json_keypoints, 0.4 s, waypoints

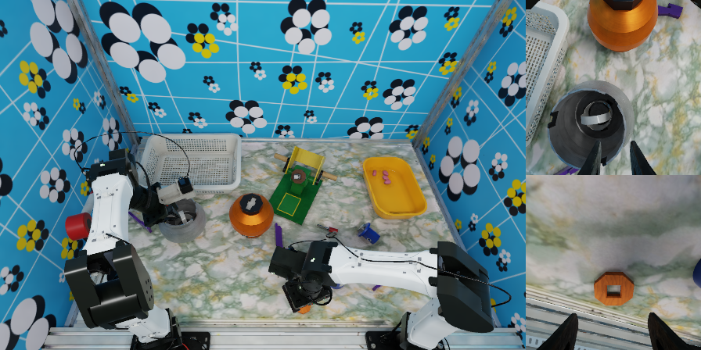R 106 -42 55, -1 0 -100, 37 -93 0, 65. L 294 310 179, 21 -44 -87, -93 -36 -4, 29. Camera -126 86 876, 62 -2 -78, -1 -100 2
{"right": {"points": [106.8, -41.9, 175.3, 90.2, -2.2, 55.4, 122.2, -81.4, 55.2]}, "left": {"points": [269.2, 363.4, 284.0, 271.8, 301.5, 178.3, 317.0, 319.2, 180.2]}}

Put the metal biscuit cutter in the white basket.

{"right": {"points": [106.7, -42.1, 175.3, 90.3, -2.5, 55.4, 122.0, -81.1, 55.1]}, "left": {"points": [267.8, 364.8, 273.1, 261.7, 299.3, 169.7, 307.9, 317.5, 167.4]}}
